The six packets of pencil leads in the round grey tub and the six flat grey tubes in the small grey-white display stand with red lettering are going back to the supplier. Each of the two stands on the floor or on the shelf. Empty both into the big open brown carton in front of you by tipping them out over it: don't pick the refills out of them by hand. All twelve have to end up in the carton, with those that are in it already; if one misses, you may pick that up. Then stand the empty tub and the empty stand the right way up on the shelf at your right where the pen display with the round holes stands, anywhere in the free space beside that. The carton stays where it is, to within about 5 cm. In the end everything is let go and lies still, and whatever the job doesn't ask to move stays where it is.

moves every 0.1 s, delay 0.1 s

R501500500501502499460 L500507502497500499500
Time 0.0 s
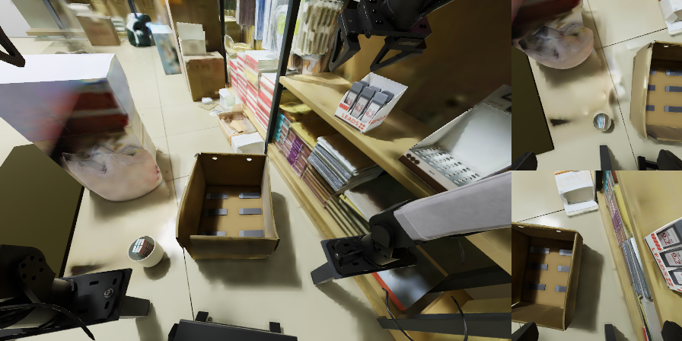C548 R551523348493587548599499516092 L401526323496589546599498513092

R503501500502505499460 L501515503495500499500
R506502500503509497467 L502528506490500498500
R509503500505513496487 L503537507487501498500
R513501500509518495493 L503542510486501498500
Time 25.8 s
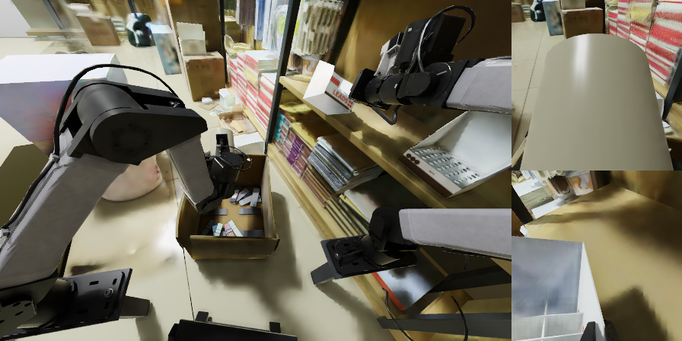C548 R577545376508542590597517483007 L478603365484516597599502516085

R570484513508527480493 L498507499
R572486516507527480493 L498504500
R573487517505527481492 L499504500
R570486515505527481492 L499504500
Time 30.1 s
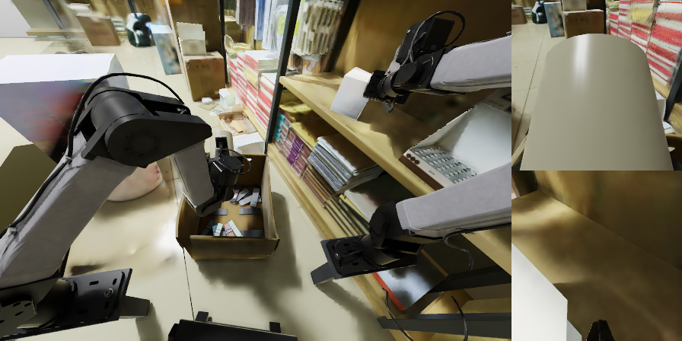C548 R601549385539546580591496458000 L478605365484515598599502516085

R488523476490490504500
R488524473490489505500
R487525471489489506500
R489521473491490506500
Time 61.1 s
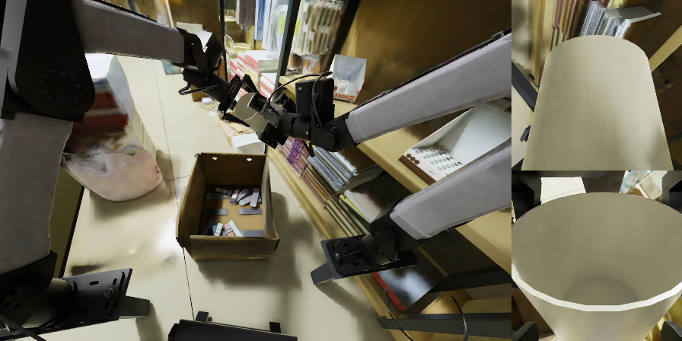C548 R512569368450540576542434562091 L505563366587548492543433561085

R494498514501502503500
R495498512501502503500
R495498512501501503500
R495499512
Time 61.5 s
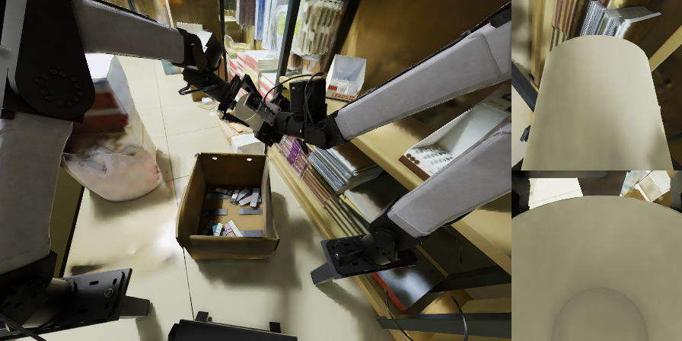C548 R509570371450540577542434562091 L505563366587548492543433561085

R496500511
R497499509
R498500504499500501500
R498501501
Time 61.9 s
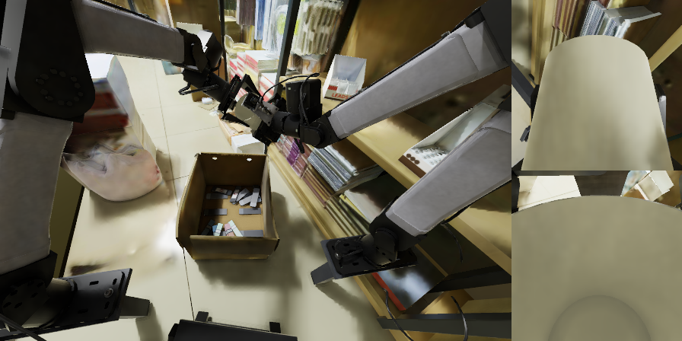C548 R508571373450539577542434562091 L505563366587548492543433561085

R498502499499499500500
R498503499499499500460
R498503499499499500460
R499502499499500500460
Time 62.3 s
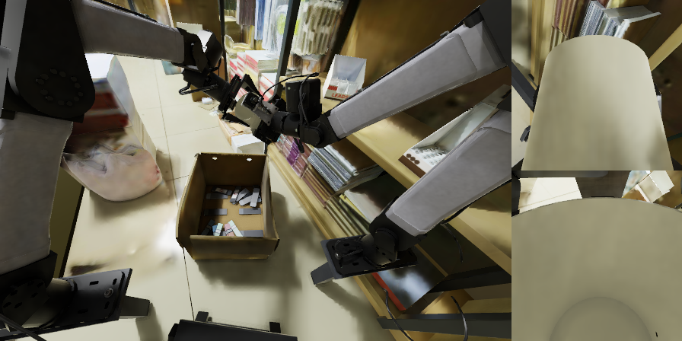C548 R508571373449539577542434562084 L505563366587548492543433561085

R499502499499499500460
R499502499499500500460
R499502499
R499502499
R499502500
R499502500
R500502500
R500502500
R500502500
R500502500
R500502500
R500502500
R499502500
R500502500
R500502500
R500502500
R499502500
R499502500
R500502500
R500502500
R500502500
R500502500
R500502500
R500502501
R500502500
R500502500
R500502500
R500502500 L500500500500500500514
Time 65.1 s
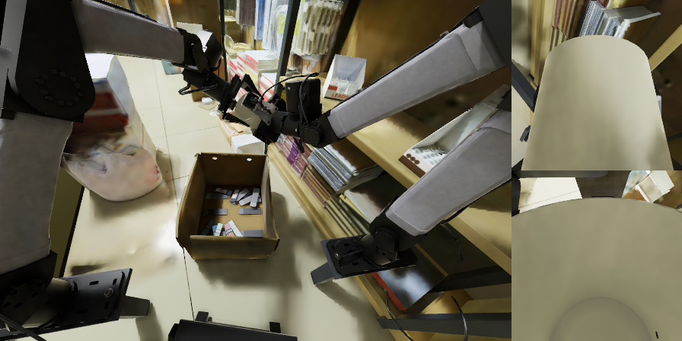C548 R508571373449539577542434562084 L505563366587548492543433561085

R500502500 L500500500500500500507
R501502500 L500500500500500500507
hold
hold
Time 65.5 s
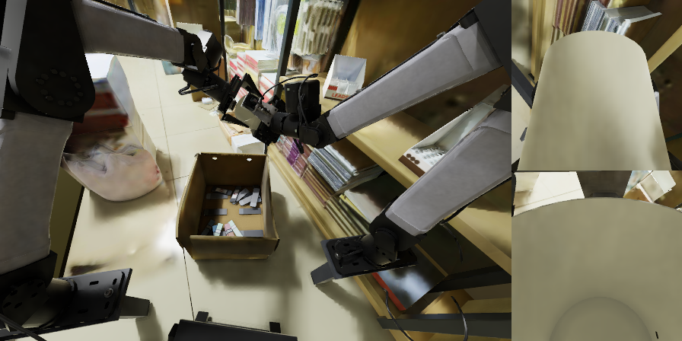C548 R508572373450540576542434562084 L505563365587548492543433561090

hold
L492499498498501501500
L484499496496502502500
L473495500495502502500
L466492504496501501500
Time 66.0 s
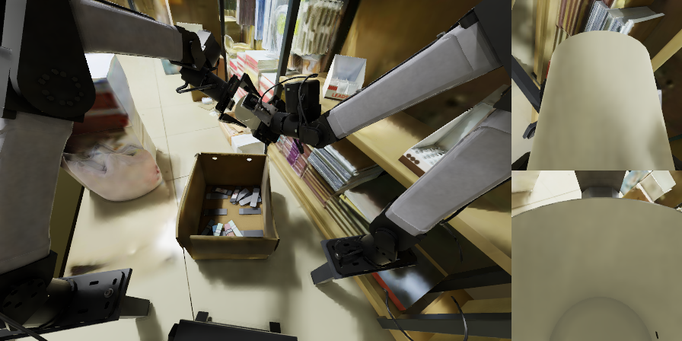C548 R508572373450540576542434562084 L503563366586550491544435562091

R505496500500502501490 L462490507497501500500
R509494501499504503490 L462489506497502499500
R518490500499508505490 L467490505498503498500
R526486500498511507490 L471494502497503498500
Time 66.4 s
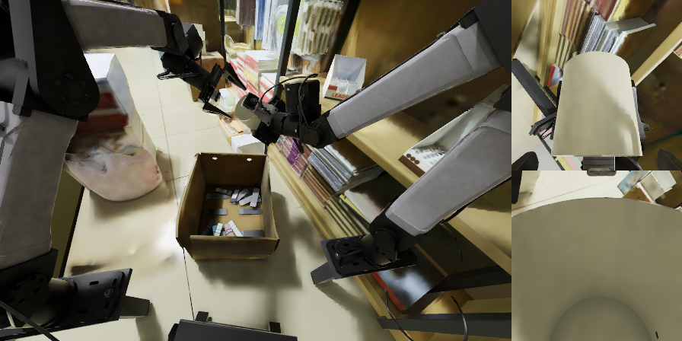C548 R508572373450540576544436563084 L490559372586550493543434561091

R538481500499516509490 L478501497495503499500
R545482500498519510490 L484506494493503499500
R548486499497521511490 L490510492492503499500
R549488498496522511490 L493510491491502499500
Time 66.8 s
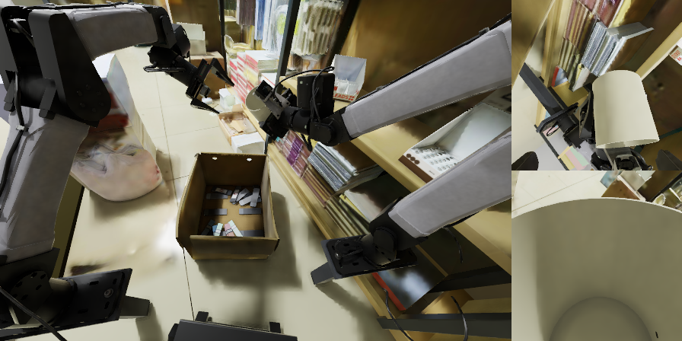C548 R516565374457536583558441556084 L482559375586551492544435561091

R550489497496523511490 L495509491491501499500
R550490497496523512490 L496507493492501499500
R551491496496523512490 L496506495493500498500
R552494496496523512490 L497507496493500498500
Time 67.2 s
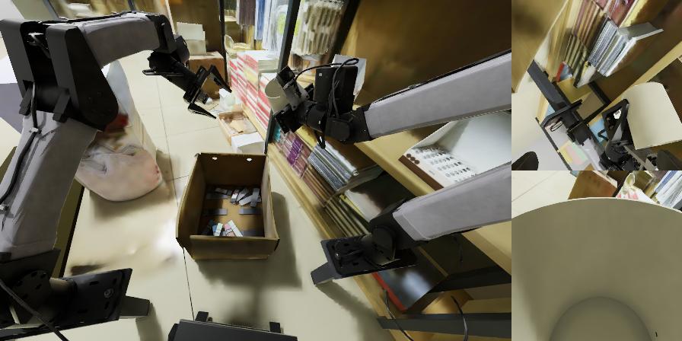C548 R529559375470533590575450543084 L481563374585551488545439565091

R552495495497523512490 L498505494493500498500
R552496494497523512490 L499504494494500498500
R551496493497524512490 L500501495495500498500
R551496492498524512490 L501499496496500498500
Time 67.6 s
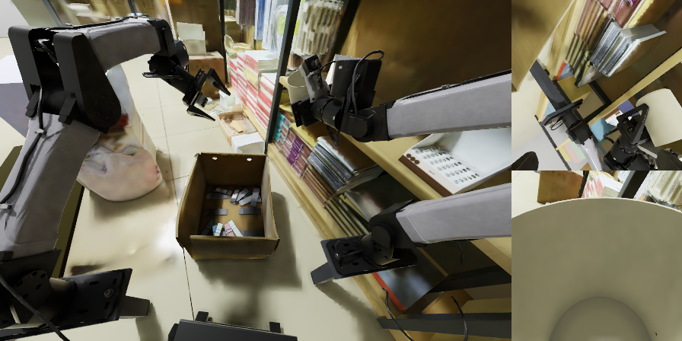C548 R543554375486531594589462526084 L480565373585551487545441567091

R551497491498524513490 L501499496496500498500
R552498491498524513490 L501499496496500498500
R552499491498524513490 L501498496497500498500
R551500490498525513490 L501498496497500498500
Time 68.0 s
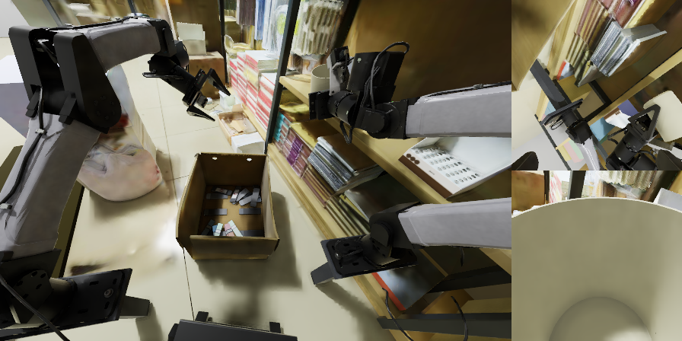C548 R557550374503530595597475505084 L480565373585551487545441567091

R551500491499525513490 L501498496497500498500
R550498491500525513490 L501498496497500498500
R548496493501524512490 L501498496497500498500
R545494495502522511490 L500499496497500498500
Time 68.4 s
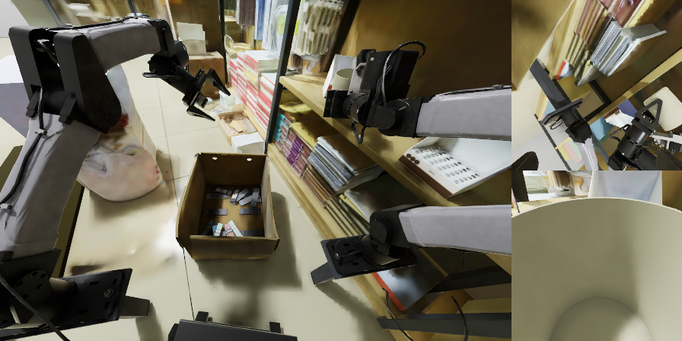C548 R572552373521534592598487482084 L480565373585550487545441567091

R540494500502519509490 L500499497497500499500
R535496504502516508490 L500500497
R523498504501511505490 L499500498
R517503507500507502490
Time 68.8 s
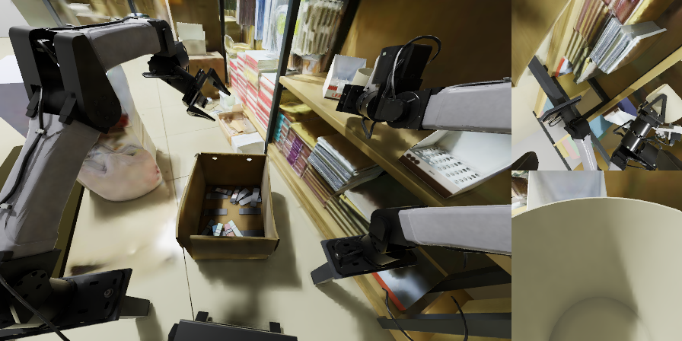C548 R583551373534535587593498465084 L480564373586549486544442568091

R514503509500505501490
R512500508501504500490
R509496510503503500490
R506491511504501500490
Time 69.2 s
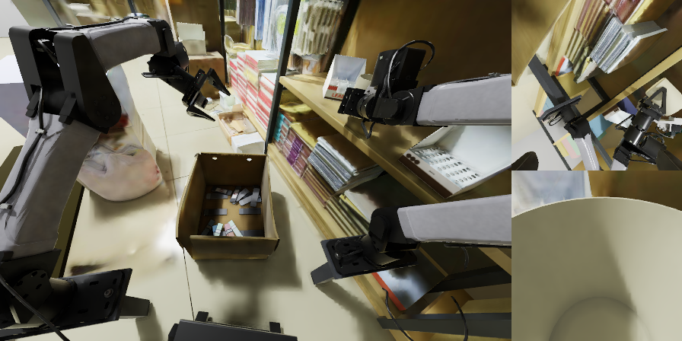C548 R587555375538539584592498460084 L480564372586549486544442569091

R506490511504501500490
R505491511504501500490
R503492511505500500490
R503493511504499500490
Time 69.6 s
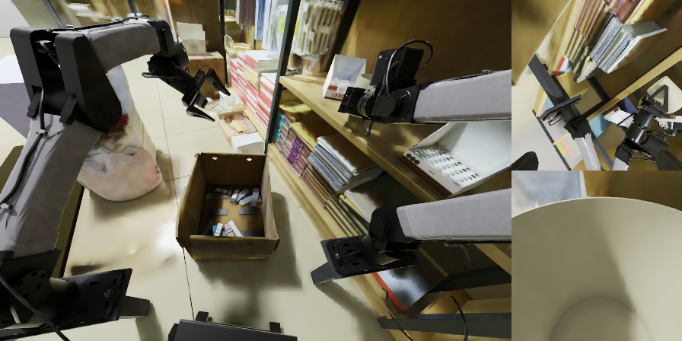C548 R588555377539539584591498459084 L480565372586549485544442569091

R504493511504499500490
R504492512504499499490
R502492512504498499490
R501491510504498499490
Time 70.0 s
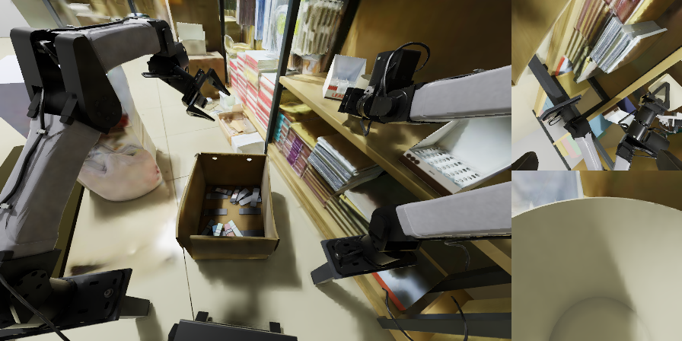C548 R589556379540539583591498458084 L480564372586549485544442569091

R501490507504498499490
R500489506504498499490
R501490505504499499490
R501490505504499498490
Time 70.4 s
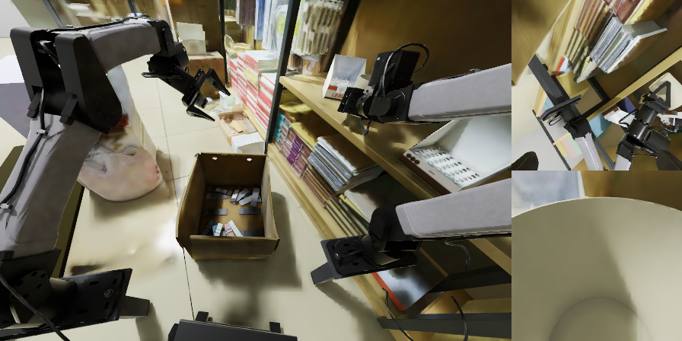C548 R589556380539538584591499458084 L480564372586549485544442569091

R501490505504499498490
R501491505503499498490
R500492504503498499490
R500493504502498499490
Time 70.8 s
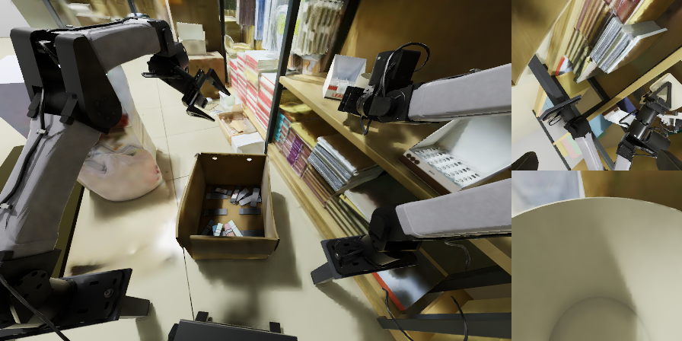C548 R589555380539537584591499458084 L480564372586549485544442569091

R500493504502498498490
R501492504502499498490
R501492504502499498490
R501493504502499498490
R501493504502499498490
R501493504502499498490
R500493504502498498490
R500493504502498499490
R500493504502498498490
R501493504502499498490
R501493504
R501493504
R501493504502499498490
R500493504502498498490
R500493504
R501494503
R501496502
R501496502
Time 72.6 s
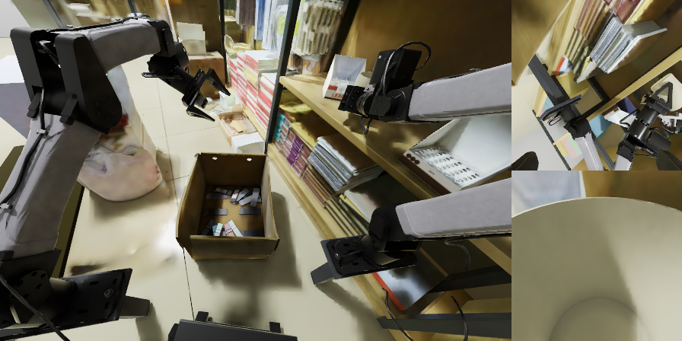C548 R589555380539537585591499459084 L480564372586549485544442569091

R500496502
R500496502
R500499501
R500502500
R501505499
R501509497499500499490
R501514495
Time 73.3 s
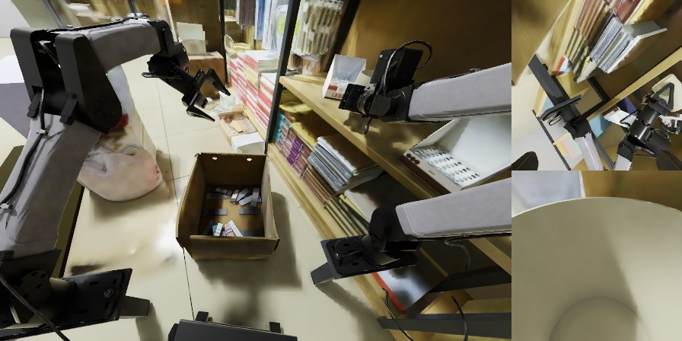C548 R590553381539535585591500459084 L480564372586549485544442569091

R501518494497499499490
R500521493496499499490
R501519493496499499490
R501517494
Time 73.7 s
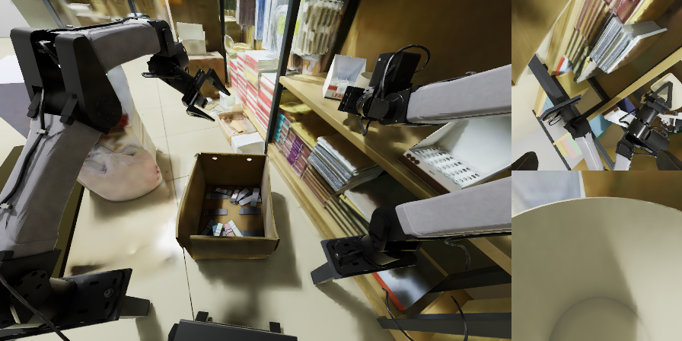C548 R590555381539535585591499459084 L480564372586549485544442569091

R501517494
R501519495
R501521495
R501518495
